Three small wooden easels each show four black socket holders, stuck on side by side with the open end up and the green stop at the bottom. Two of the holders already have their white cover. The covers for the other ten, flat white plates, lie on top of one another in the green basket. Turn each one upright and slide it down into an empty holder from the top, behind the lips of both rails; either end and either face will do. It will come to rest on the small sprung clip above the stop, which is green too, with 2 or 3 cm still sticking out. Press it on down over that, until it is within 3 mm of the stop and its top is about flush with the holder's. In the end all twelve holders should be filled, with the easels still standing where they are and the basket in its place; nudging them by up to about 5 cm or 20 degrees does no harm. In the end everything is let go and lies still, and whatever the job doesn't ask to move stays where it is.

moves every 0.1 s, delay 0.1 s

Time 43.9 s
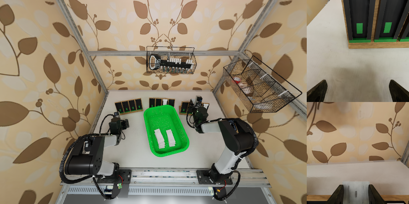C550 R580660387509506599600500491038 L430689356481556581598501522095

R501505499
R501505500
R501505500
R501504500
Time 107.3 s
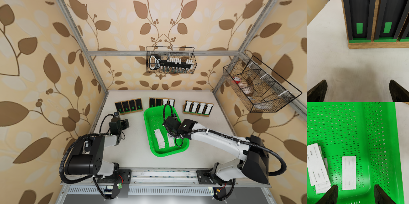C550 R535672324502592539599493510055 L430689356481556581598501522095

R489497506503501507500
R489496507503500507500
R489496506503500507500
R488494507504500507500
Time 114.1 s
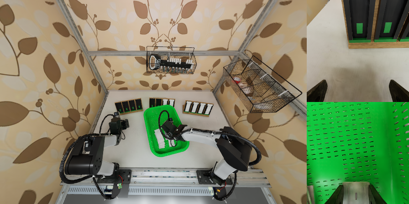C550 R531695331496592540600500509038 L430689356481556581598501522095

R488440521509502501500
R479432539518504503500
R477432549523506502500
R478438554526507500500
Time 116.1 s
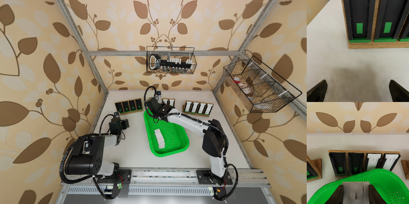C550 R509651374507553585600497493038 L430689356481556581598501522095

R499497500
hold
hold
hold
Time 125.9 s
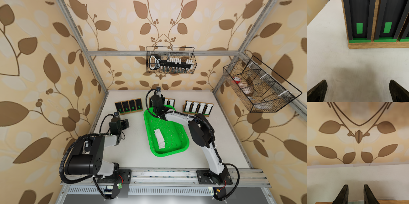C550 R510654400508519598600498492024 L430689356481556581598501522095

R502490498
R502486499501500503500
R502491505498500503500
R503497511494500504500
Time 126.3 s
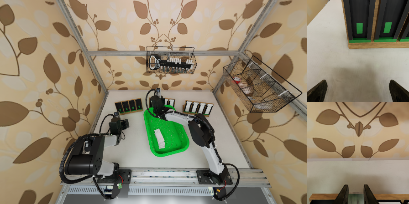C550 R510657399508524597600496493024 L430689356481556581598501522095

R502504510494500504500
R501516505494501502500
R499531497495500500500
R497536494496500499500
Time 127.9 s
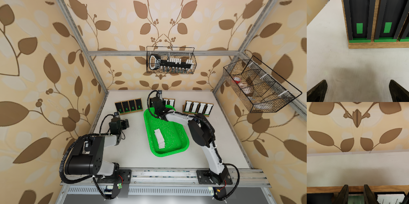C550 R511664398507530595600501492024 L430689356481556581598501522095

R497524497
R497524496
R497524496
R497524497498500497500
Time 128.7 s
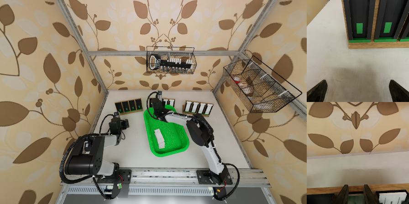C550 R511664398509526596599503490024 L430689356481556581598501522095

R498521496494498495500
R499521496494498495500
R498522496493497495500
R499509497493497495500
R499496498493497495500
R500473498493497495500
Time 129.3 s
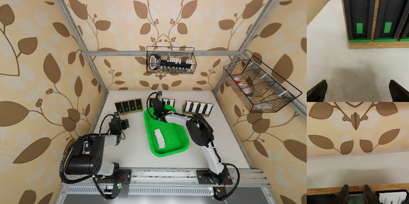C550 R511664398509525596599503490024 L430689356481556581598501522095

R500451498493497495500
R500453483489495496500
R501455468487493499500
R502456466490494502500
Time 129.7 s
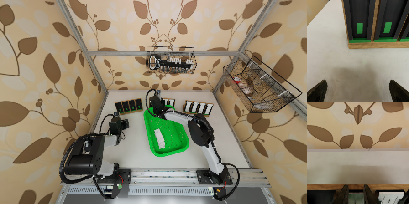C550 R510664397509536593600494493024 L430689356481556581598501522095

R502461461489493503500
R503470458487493503500
R505477462488494502500
R504478459487494503506
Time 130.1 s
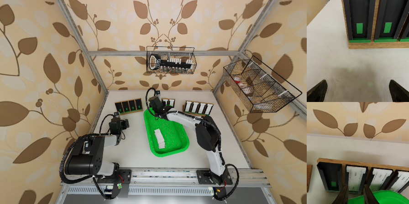C550 R510662385504550586600490501024 L430689356481556581598501522095

R504478457486494503506
R504476461488495504500
R504476459487494504507
R504478457486494504507
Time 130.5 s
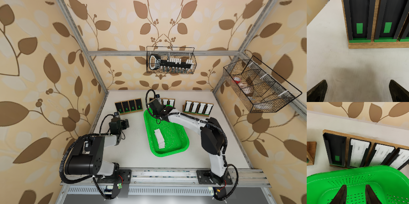C550 R510665373500564576599489509030 L430689356481556581598501522095

R505478461488495503500
R504480458487494503507
R504482456485494503507
R504481461487494503500
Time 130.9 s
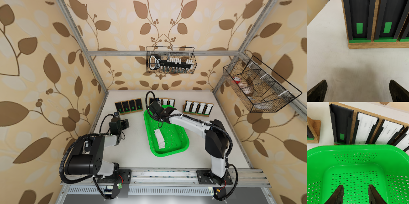C550 R510667361497576565598489517040 L430689356481556581598501522095

R504483459486494503507
R504484457485494503507
R504484462487495503500
R504485463487495503508
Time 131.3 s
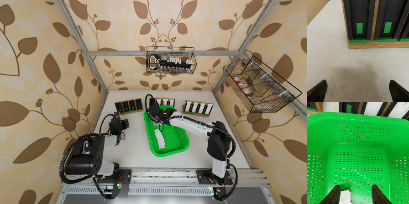C550 R510671349496586550596490525048 L430689356481556581598501522095

R504486467488495504507
R505485469489495504500
R504483473491496504500
R502481478493496504500
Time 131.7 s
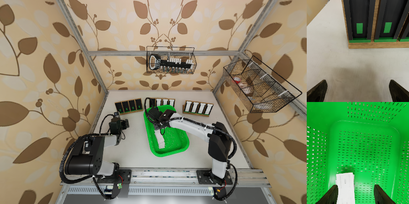C550 R510675339496593537595492531055 L430689356481556581598501522095

R501480482494497505500
R502480485495498505500
R502480488496498504500
R502480488497498504500
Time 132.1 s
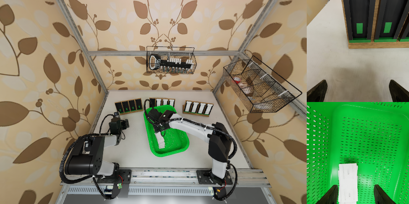C550 R510677335495596529594495534055 L430689356481556581598501522095

R502481489497498504500
R502482489497498504500
R502481491498498504500
R502480494500498504500
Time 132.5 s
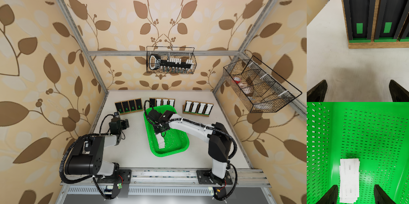C550 R510678332495597525594496535055 L430689356481556581598501522095

R501478496501498504500
R501477497501499504500
R500476498502499504500
R501476498502499504500
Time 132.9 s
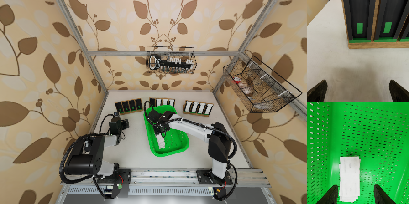C550 R511678331495597523593497535055 L430689356481556581598501522095

R500477499502499504500
R499481501502499504500
R498489502
R498496502
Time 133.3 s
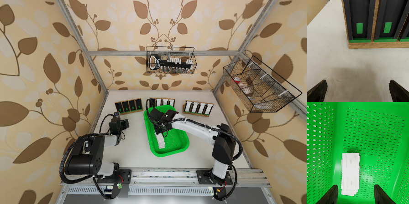C550 R511673330491597524593499536055 L430689356481556581598501522095

R499500502
R500501502
R499501502
R500501502
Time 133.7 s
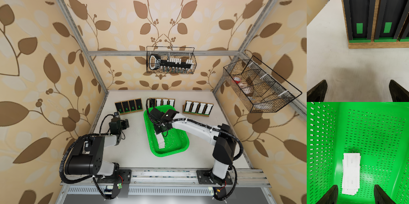C550 R511672330491597524593500537055 L430689356481556581598501522095

R500501502
R500501501
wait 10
R497509503
R494517506
R491528509
R490535509
R491536508
R495529505
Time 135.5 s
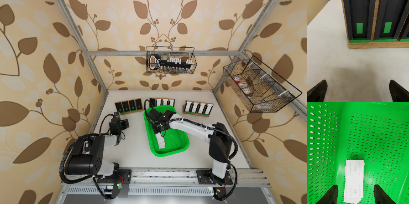C550 R507678333490596525593500537055 L430689356481556581598501522095

R498526504
R500524502
R501524501
R503524501
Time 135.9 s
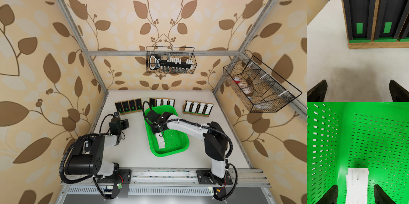C550 R505682334489596526593501537055 L430689356481556581598501522095

R503523500
R504522500
R505522499
R505522499
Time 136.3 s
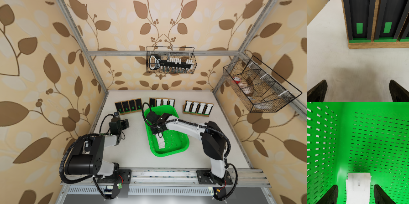C550 R505686335489596526593501537055 L430689356481556581598501522095

R505520498
R505517498
R506515498
R506514498
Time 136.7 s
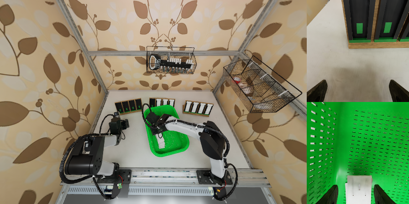C550 R505688335488596526593501537055 L430689356481556581598501522095

R506514498
R506511498
R504507499
R502502499
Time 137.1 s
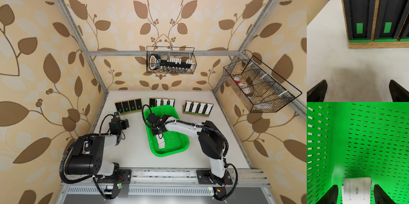C550 R506691334490596525593500537055 L430689356481556581598501522095

hold
hold
hold
R500499500
R500498500
R500498500
R500498500
R500498500
R500498500
R500498500
R500498500
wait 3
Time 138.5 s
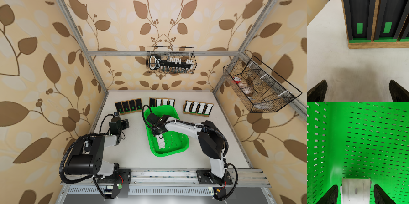C550 R506691334491597524593500537055 L430689356481556581598501522095

R499498500
R499498500
R499498501
R499498501
R499498501
R499498501
R499498501
R499498500
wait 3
R500499500501500501479
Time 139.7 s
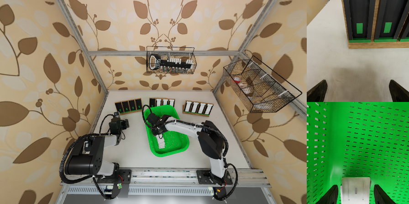C550 R506691334491597524593500537055 L430689356481556581598501522095

R500499500501500501479
R500499500501500501489
hold
hold
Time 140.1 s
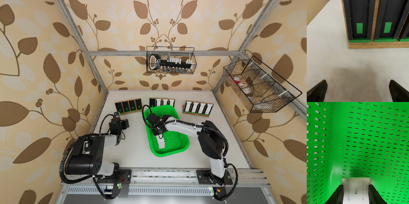C550 R506691334491597524593500537038 L430689356481556581598501522095

hold
R500485500
R500472501
R497454509505503501500
R494439517509505502500
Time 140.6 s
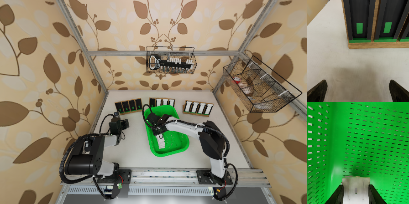C550 R506688335490596525593500537038 L430689356481556581598501522095

R494438527515509502500
R497445533519512500500
R500457537521515499500
R499465539522516499500
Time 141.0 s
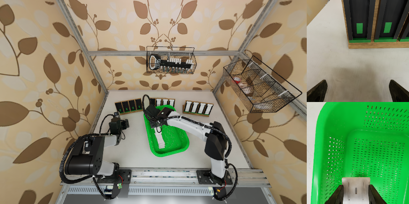C550 R502669343486591540595501531038 L430689356481556581598501522095

R496472541523516499500
R492478543523517499500
R488483545524517500506
R487486544524516500500
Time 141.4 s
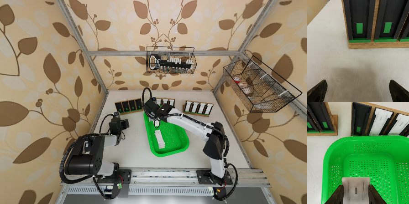C550 R501658355491580560598498517038 L430689356481556581598501522095

R491491533519513500500
R491489530518511501500
R491488527517511501500
R489488527516510502500
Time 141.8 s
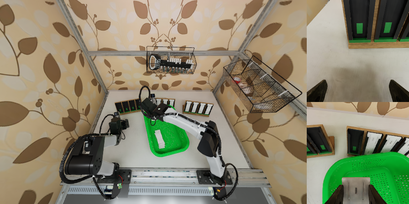C550 R499655364498569572600496507038 L430689356481556581598501522095

R490491524514509501500
R492496517511507500500
R493497515510507500500
R494498514509506500500
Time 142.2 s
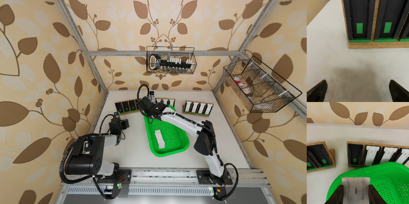C550 R497651369501561579600497500038 L430689356481556581598501522095

R493498514509506501500
R493499514509506501500
R493498514509506501500
R493498514508506500500
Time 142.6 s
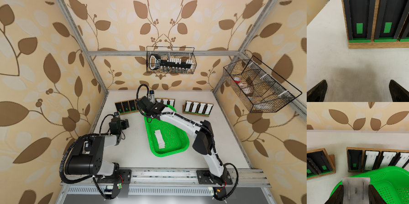C550 R497650372503557582600498497038 L430689356481556581598501522095

R494500511507505500500
R495501509505504500500
R497504506504503499500
R496505505503503499500
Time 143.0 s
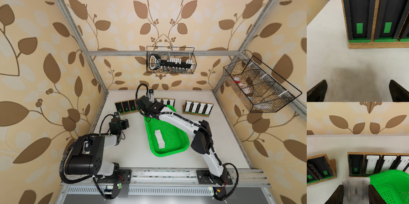C550 R496648374504554584600499495038 L430689356481556581598501522095

R496505505503503499500
R497505505503503499500
R497505504503502499500
R498503502
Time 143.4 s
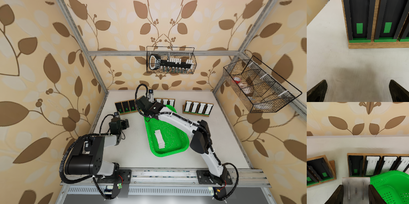C550 R495649375506552585600498494038 L430689356481556581598501522095

R498499501
hold
hold
R500502499
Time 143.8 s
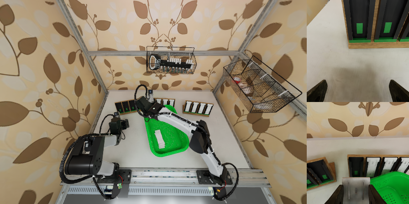C550 R495649375507550586600499493038 L430689356481556581598501522095

R500502499
R500503499
R500503499
R500503499
R500503499
R500503499
R500502499
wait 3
R501496510504500500500
R502490521509500500500
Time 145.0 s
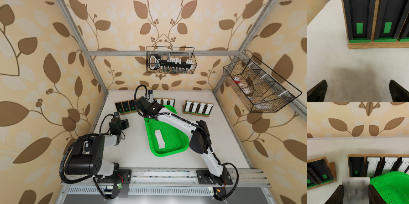C550 R495649375507550586600499493038 L430689356481556581598501522095

R504483534515500499500
R506476543519501499500
R508476540517502500500
R508475542519502501500
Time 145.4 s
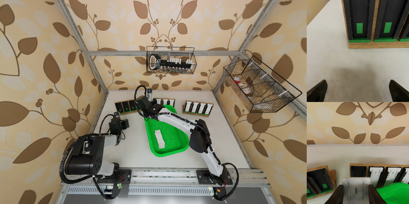C550 R494647382506541591600498495038 L430689356481556581598501522095

R506474542521501500500
R504477535518500501500
R504478535518500501500
R505477533517500501500
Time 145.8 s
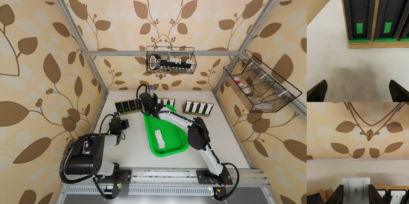C550 R495643392506526596600498494038 L430689356481556581598501522095

R505477531517500501500
R505486525513500502500
R504489518510499503500
R502491513508499503500
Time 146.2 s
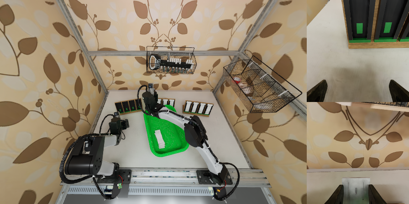C550 R496643400508515599600497493038 L430689356481556581598501522095

R501493510507498503500
R501498508505498503500
R502504508503499502500
R502505508502499502500
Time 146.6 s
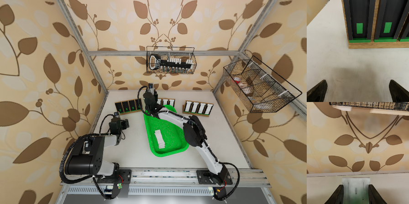C550 R496643401507510599600498493038 L430689356481556581598501522095

R502505508502499502500
R503502507502499502500
R503499507502499502500
R504497507502499502500
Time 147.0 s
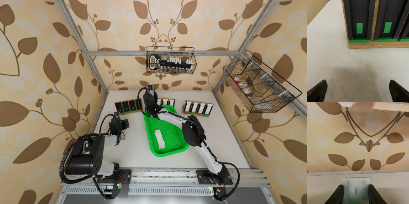C550 R496646401507510599600498493038 L430689356481556581598501522095

R504496506502499502500
R504496506502499502500
R503496506
R502496506
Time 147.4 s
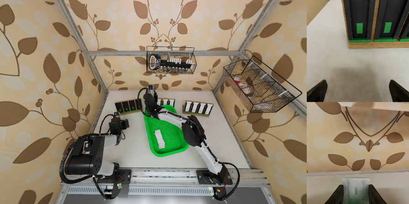C550 R496646402508510599600499492038 L430689356481556581598501522095

R500497504
R498498502
R497498500
R498499499
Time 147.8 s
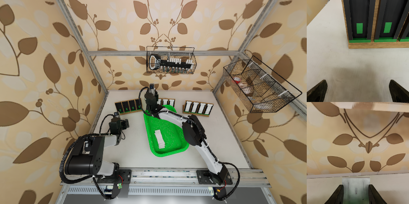C550 R497645403507509599600500493038 L430689356481556581598501522095

R499499499
R499499499
hold
R500503500
R500507501
R500511502
